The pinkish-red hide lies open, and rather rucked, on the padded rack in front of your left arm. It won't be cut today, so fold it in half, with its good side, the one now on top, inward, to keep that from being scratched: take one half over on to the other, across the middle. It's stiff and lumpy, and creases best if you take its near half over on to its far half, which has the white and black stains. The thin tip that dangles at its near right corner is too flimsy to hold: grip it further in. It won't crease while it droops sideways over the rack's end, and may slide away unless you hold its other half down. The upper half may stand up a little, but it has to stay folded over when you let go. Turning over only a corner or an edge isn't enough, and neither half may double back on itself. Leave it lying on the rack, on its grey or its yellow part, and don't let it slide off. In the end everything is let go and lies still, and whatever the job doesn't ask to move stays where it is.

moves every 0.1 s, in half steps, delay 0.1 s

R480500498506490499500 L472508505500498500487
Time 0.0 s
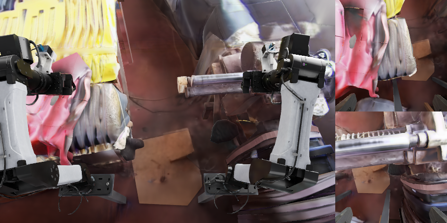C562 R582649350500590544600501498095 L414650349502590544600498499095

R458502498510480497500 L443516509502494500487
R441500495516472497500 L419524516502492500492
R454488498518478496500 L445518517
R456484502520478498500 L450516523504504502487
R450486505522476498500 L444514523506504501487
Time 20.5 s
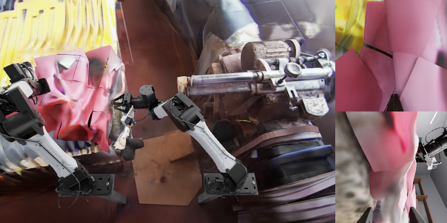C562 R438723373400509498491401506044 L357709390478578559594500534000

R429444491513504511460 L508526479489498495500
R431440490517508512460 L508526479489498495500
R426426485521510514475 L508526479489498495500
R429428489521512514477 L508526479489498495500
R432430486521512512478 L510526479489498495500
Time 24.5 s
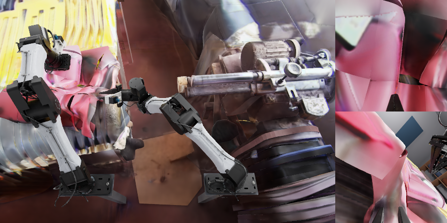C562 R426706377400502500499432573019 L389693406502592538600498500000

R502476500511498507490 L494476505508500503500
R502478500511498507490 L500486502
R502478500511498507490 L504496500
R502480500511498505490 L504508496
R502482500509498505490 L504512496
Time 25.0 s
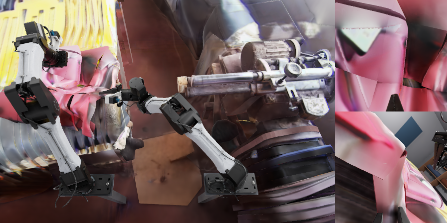C562 R426706377400501501500431573018 L388688407499590543600500500000

R502484498508498503490 L504512496
R502486500506498503490 L504512496
R502488500 L504512496
R502496498 L504510496
R502510496 L504506498
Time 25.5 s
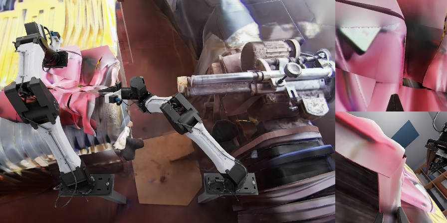C562 R426702378400497501503427569017 L388689406500591542600500500000

R499520494494496497490 L502504500
R499520494494498497490
R500520496494498497490
R502518496496498496490 L488520519499506510500
R502514496496498498490 L473540539500510520500
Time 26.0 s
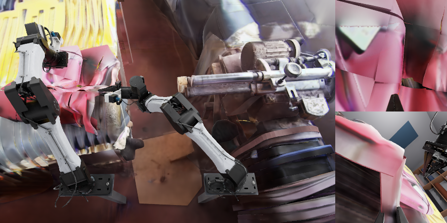C562 R426701378400497501503427568015 L388689406500591542600500500000

R502514496 L470542543502510522500
R502512496496500500490 L463560554503514530500
R502510496 L457566558503516536500
R502510496 L464552550503512530500
R502508498496500502490 L472558547498510522500
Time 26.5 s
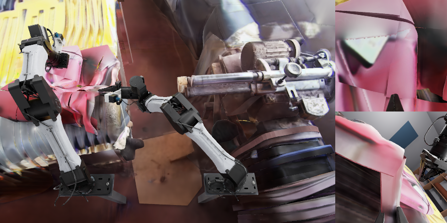C562 R426701378400497501503427568015 L382698413491589544599514492000

R504506498496502504490 L478560546496508516500
R504504498497502506490 L482564548493506513500
R504502498499502506490 L488572539491504509500
R504504496499502506490 L496562522491502507500
R502506496501502506521 L503544508490502505500
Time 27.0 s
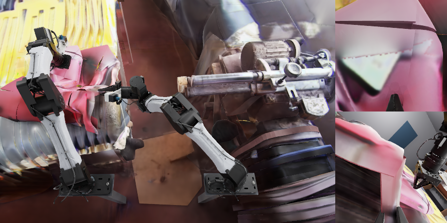C562 R426700378400496502504428570015 L378706420487589543597520488000

R500506496500502504522 L504528502492500505500
R488510499500500504518 L504528502492500503500
R474520496 L506528501492500503500
R474526500 L506528501494500503500
R472554503491504491500 L508530499494500501500
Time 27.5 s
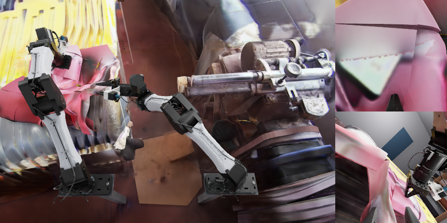C562 R425692378401489499508425566035 L377707421485589542597522488000

R476586506487504485500 L508530497494500499500
R477606512482506482500 L506526497494500499500
R482634518478508476500 L502524496
R488656519473508470500 L500522496
R492662517471508469500 L502522496
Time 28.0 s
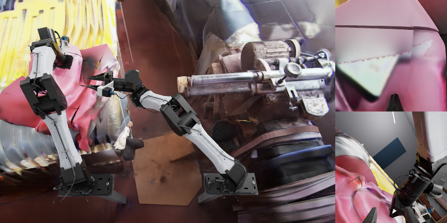C562 R421680377402480497514421560035 L378707421484590542597523488000

R496654516473508470500 L502522496
R495646514475508472500 L502522496
R495646514475506472500 L502522496
R495646514475506472500 L502522496
R491636513477506474500 L502522496
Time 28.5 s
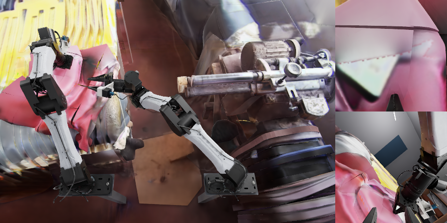C562 R420687378401484499511423563035 L378707421484590542597523488000

R487606511482504480500 L502522496
R483560508489502487500 L502522496
R484518505495502494500 L502522496
R488504503498500496464 L502522496
R494512501498500496464 L502522496
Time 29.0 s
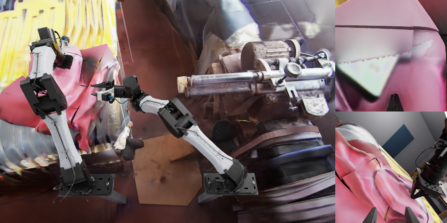C562 R418698380400491502507427568025 L378707421484590542597523488000

R498518500497500494485 L502522496
R500524500497500494500 L502522496
R500524500497500494500 L502522496
R500522500 L500522496
R500518500 L502522496
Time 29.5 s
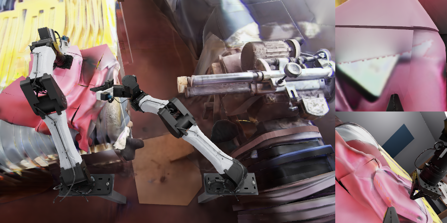C562 R418698380400492502507427569000 L378707421484590542597523488000

R500514500 L502522496
R500508500 L502522496
L502520496
L502522496
R500496498 L502522496
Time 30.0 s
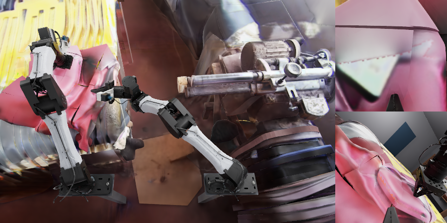C562 R418701380400494502506428569000 L378707421484590542597523488000

R500496500 L502522496
R500496500 L502522496
R500496500 L502522496
R500496500 L502522496
R500496500 L502522496
R500496500 L502522496
R500496500 L502522496
R520496496506500499514 L491494487
R540496494514500499507 L480468480
R550494493516500499500 L474452474
R562456494526498504500 L459436466503492494500
R572414501537498511505 L440420459511480489500
R585404502541498510508 L420416457523468486500
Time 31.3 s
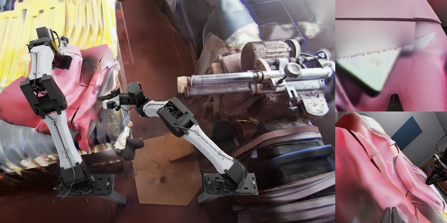C562 R424712376400501502500427568005 L376707419486591538597520487000

R586414500543498510507 L411412454529458485500
R584434492547496508514 L392410446531450489500
R579452487549494505512 L372418438531442489500
R579464483551494503521 L379426451537444489500
R579468483553494503515 L401420473545448490500
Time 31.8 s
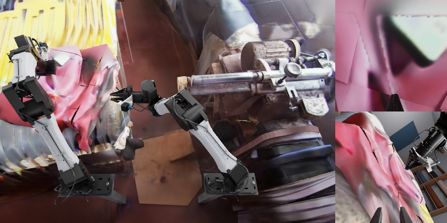C562 R440709376400502502500415553027 L361707408488590541599508513000

R575472483555494503523 L418426482540462496500
R569474486557494503516 L420444477532472501500
R557484487555496503518 L415466472525480506500
R547494488550498501510 L406488463519482512500
R535504489546500502513 L412504458514482517500
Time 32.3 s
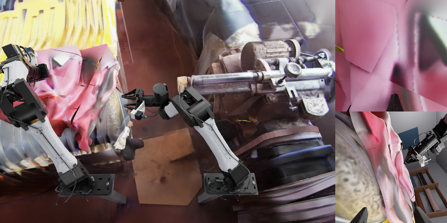C562 R453714373400505502496405530060 L356708406493585552596493525000

R529514491544500500508 L415518454508480519500
R526528494542502500513 L439526445500480518500
R526550496538504496509 L464532437493480515500
R524548496524504496505 L485534429487480511500
R520536496512504497500 L505534421483480508500
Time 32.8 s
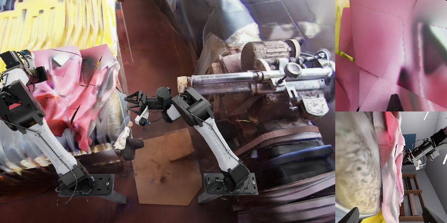C562 R456719371400504503496400505078 L354708406488576564597494525000

R516512501508504499500 L522536414478480504500
R514500505506504499500 L541538406474480498500
R514502505 L559542404471484493500
R514504503 L567546405471486489500
R511502505 L576548411471490487500
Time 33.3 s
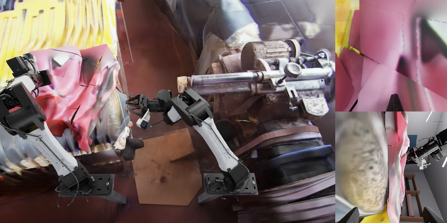C562 R457722370400505503495400500079 L356706401477571566595502531000

R506496503 L578554414470492483500
R502492502 L574552427472496484500
R500492500 L564552430472496481500
R498490500 L556552433472498479500
R498488502 L548552437472498479500
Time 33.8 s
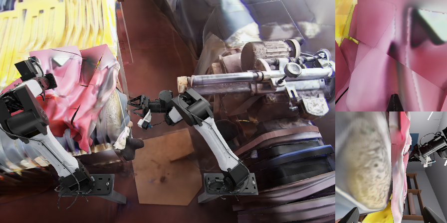C562 R459724370400506505494400501079 L362706397473571565594505535000

R498488502 L539550442472500479500
R498490502 L533550445470500479500
R498490502 L529548449470500479500
R498490502 L524548452472500479500
R498490502 L518546454474500480500
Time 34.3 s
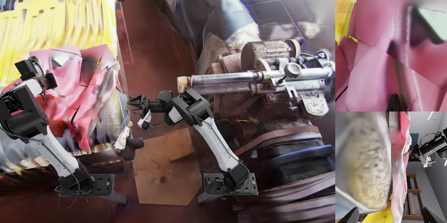C562 R459723370400506505494400501079 L362706397473572564594504535000

R498490502 L514544459476500482500
R498492502 L510544461476500482500
R498494500 L515544462478500484500
L516544460480500484500
L516546458481500486500
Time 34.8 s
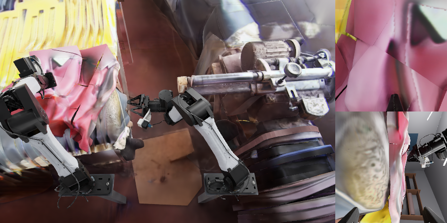C562 R459722371400506505494400501079 L362707397475575562594503535000

L516544460481500486500
L516544460481500486500
L516544460481500486500
L515542462483500486500
L515542462483500486500
L515542462483500486500
L515542462481500488500
L515542462481500488500
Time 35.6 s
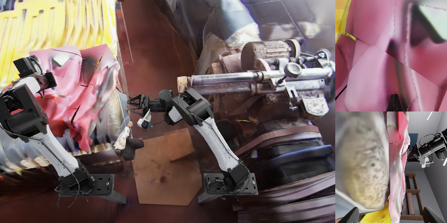C562 R459722371400506505494400501079 L362707397475575562594502534000

L515542462481500488500
L514542460481500488500
L514542460483500488500
L500500500500500500500
hold
L500504496
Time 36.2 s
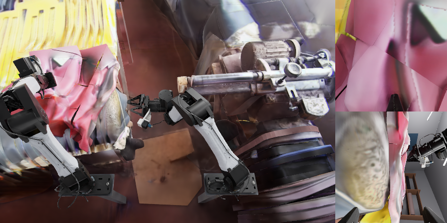C562 R459722371400505505495400500079 L362707397476575562594502534000

L497504492
L497504492
L497504492
L497504492
L497504490
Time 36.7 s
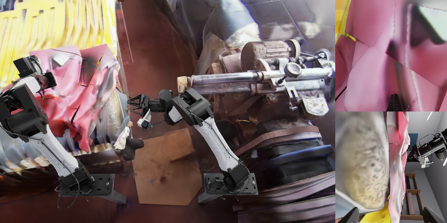C562 R459722371400505505495400500079 L362707397476575562594502534000

L497504492
L499504492
L493476491494514497500
L487448489489528493500
L471434487487540493500
L455424486492546497500
L438434486496548500500
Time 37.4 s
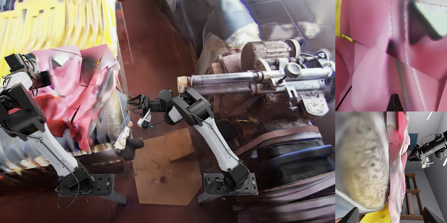C562 R459722371400505505495400500079 L359704396486580558597500523000

L441450489496554500500
L445472493496558500500
L447484493498560500500
L455504492502546500500
L461518492506532501500
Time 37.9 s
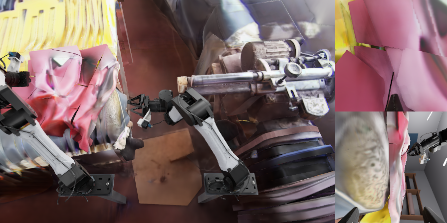C562 R459722371400506505495400501079 L342703394503585553600499497000

L480508496508520501500
L489506509513514505500
L492502521517510508500
L490500525519506510500
L488504525517504510500
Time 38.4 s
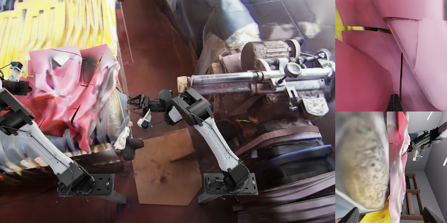C562 R459722371400506505494400501079 L339715390512586549599494488000

L492506523513504511500
L496510522511504511500
L516514523511504511500
L534520523509504511500
L557522525507502509500
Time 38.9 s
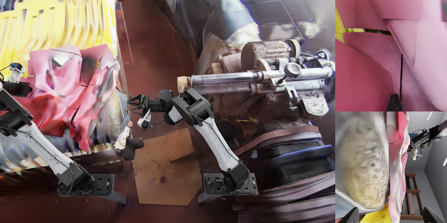C562 R459722371400506505494400501079 L339715390510584554599496487000

L579524525503502506500
L599524525
L614524519496504496500
L638524519495506486500
L662524519494510478500
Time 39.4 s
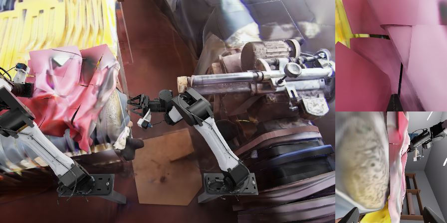C562 R459722371400506505494400501079 L341715391493581558599514493000

L660526517493514471500
L648526514493518467500
L650528510491518467500
L657526505491516467500
L655526506491518467500
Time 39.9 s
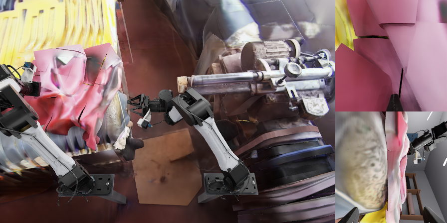C562 R459722371400506505494400501079 L347715393489580559598517495000

L651526504490520463500
L639528503490520463500
L641528501490520463500
L651526500490520463500
L651526500490520463500
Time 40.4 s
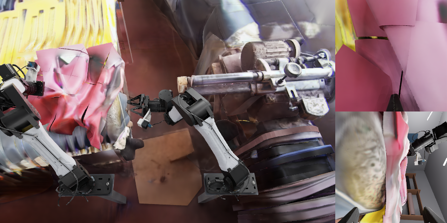C562 R459722371400506505494400501079 L350715394489580559598517496000

L647528500489520463500
L639528499489520463500
L630528498489520463500
L618524497489522463500
L610520496491522465500
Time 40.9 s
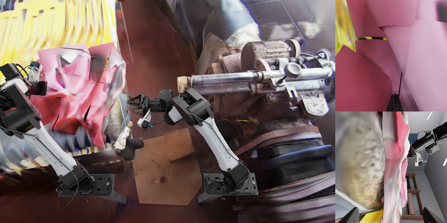C562 R459722371400506505495400501079 L353715394489580559599517496000

L604516494491522465500
L598516495491522465500
L592512495491522465500
L584512496493520467500
L580508495495520468500
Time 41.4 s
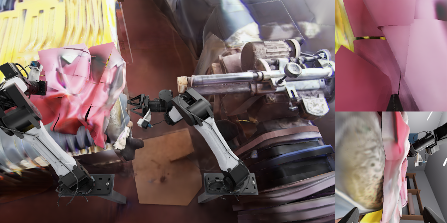C562 R459722371400506505495400501079 L354715394491581557599515495000

L576506495495518468500
L576506495495518470500
L576506495495516470500
L576506495497516472500
L576506495497516472500
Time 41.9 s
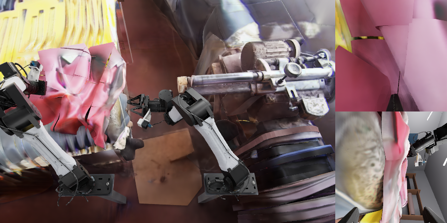C562 R459722371400506505495400501079 L354715394494582557599513493000

L574506495497516472500
L574506495497516472500
L574506495497514472500
L572506495498514474500
L572506495498514474500
L572506495498514474500
L572506495498514474500
L572506495498514474500
L572506495498514474500
L572506495498514474500
L572506495498514474500
L572506495498514474500
L500500500500500500500
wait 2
L504500502
L534506503501506490500
L565512506500510482500
L565512506500510482500
L591516508500514478500
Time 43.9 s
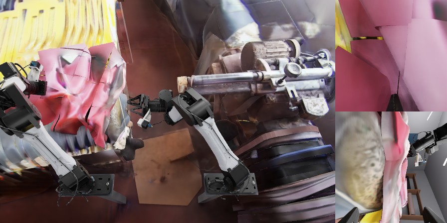C562 R459722371400506505495400501079 L354715394494582557599512492000

L617520509499516472500
L636520511499516472500
L652520512497518470500
L648522512495518468500
L650524510493520467500
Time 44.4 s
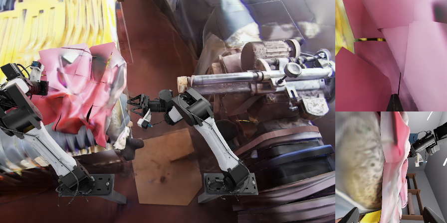C562 R459722371400506505495400501079 L356714394491580560599515495000

L647526508493520467500
L641526505493520467500
L637524503491522467500
L608522500491524467500
L586518496491524467500
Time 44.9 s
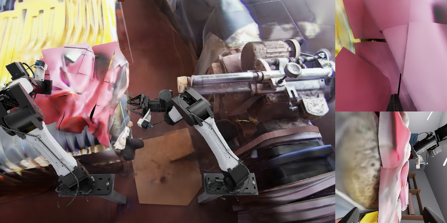C562 R459722371400506505495400501079 L359714395490579560599515496000

L570516495491524467500
L558514495493522467500
L548510494497520468500
L548510494498516474500
L539508492498514480500
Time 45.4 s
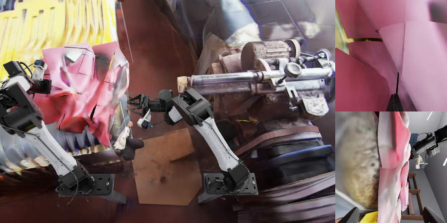C562 R459722371400506505495400501079 L360714395499581558599508491000

L531506491497510486500
L525506492497508488500
L519504490497506490500
L515504489497504490500
L509502489497504492500
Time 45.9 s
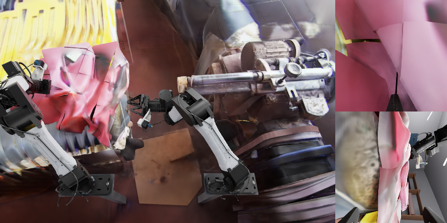C562 R459722371400506505495400501079 L360714395500581558599508489000

L507502487495502494500
L507502487495502494500
L507502487495502494500
L507502487495502494500
L507502489497502494500
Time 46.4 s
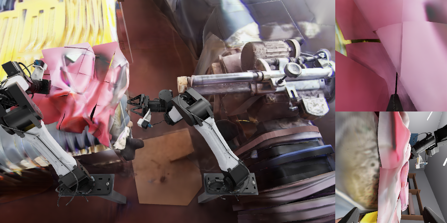C562 R459722371400506505495400501079 L360714395501581558599507489000

L507502489497502494500
L507502489497500494500
L507502489497500494500
L507502491
L507502491
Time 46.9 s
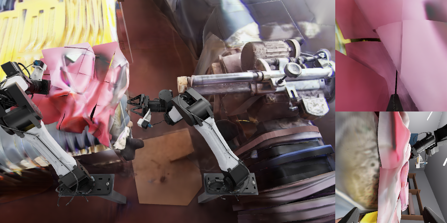C562 R459722371400506505495400501079 L360714395502581558599506488000

L507502493
L507502493
L506502495
L506502495
L506502495
L506502495
L506502495
L506502495
L506502495
L506502495
L506502495
L506502495
R482504518 L506502495
R463506536500496500500 L506502495
R440510546 L506502495
R433540540491498495500 L506502495
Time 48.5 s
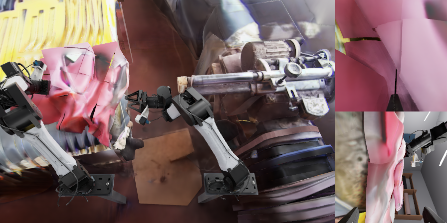C562 R453714378400500505500400493079 L360715395503581558599505488000

R453574514483498490500 L506502495
R451584496481498486500 L506502495
R447578493481500488500 L506502495
R451558496485502489500 L506502495
R459544496489502493500 L506502495
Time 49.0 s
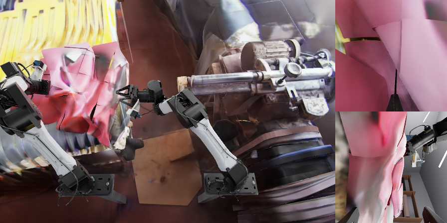C562 R444717382400502503498400497079 L360715395503581558599505488000

R463522489493502495500 L506502497
R463510487 L504502498
R460498486 L504502498
R456486482 L504502498
R450478481 L504502498
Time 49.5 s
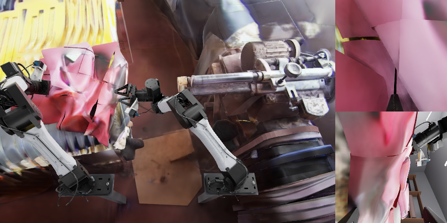C562 R443719383400505502495400502079 L360715394503581558599505488000

R442470479 L504502498
R438468480 L504502498
R436468478
R435466472506500503500
R439464470509498505500
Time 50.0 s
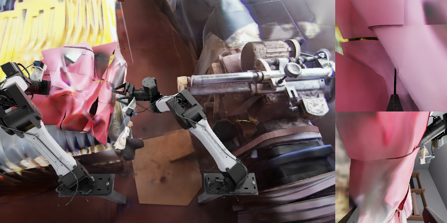C562 R440719385401509506492400506079 L360715394504582558599504488000

R445466467511496507500
R448466465511494507500
R450466462511494509500
R450466462513494509500
R452466462513494509500
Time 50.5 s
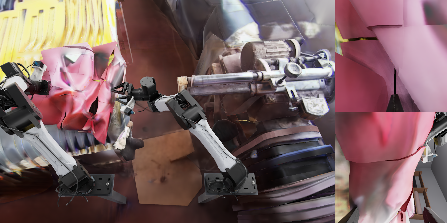C562 R439719385401510506491401507079 L360715394504582558599504488000

R452466462513494509500
R452466462513494509500
R452466462513494509500
R452466462513494509500
R452466462513494509500
R452466462513494509500
R452466462513494509500
R452466462513494509500
R500500500500500500500
hold
R498500496
R496498496
R496500496
R520508494506502501500
R542518494513504505500
R562528492513510505500
R564524496515514507500
R561508506515516507500
R549490511517516508500
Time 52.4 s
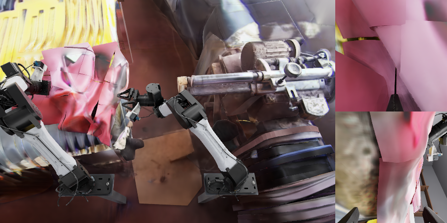C562 R448728381401511511490401507079 L361715394504582557599503488000

R539480510515514511500
R531480507515512509500 L498500504
R527486506511510507500 L496498504
R527490506509510505500 L496498502
R525492508507508505500 L496498502
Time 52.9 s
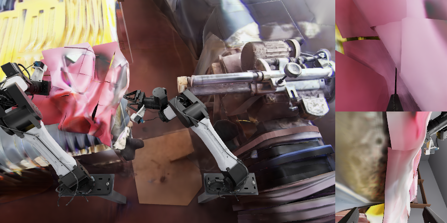C562 R452728381402508517492400504079 L361715394504582557599503488000

R527494508507508505500 L496498502
R527494508506508503500 L498498504
R523498506504508504500 L498498502
R516496504502506502500 L496498502
R511490505504504504500 L498498504
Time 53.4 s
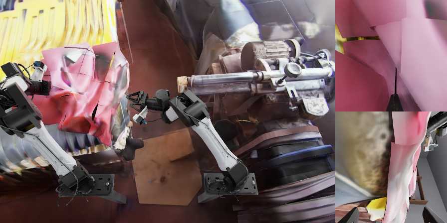C562 R456728382402507520494400502079 L361715394504582557599503488000

R511494505 L498498502
R511494505 L498498502
R508494503 L498498502
R508498503 L498498504
R506498501 L498498504
